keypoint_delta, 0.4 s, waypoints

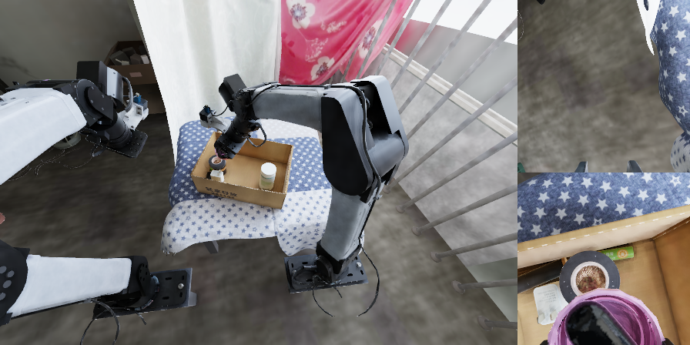R -85 446 424, -42 89 21, 43 -1 90, 65. L -341 387 358, -32 86 40, 91 40 -13, 27. Camera 580, 3 80 59, 100 -4 0

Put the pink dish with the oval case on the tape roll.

R471521501502498511487498487 L500500500500500500500500500
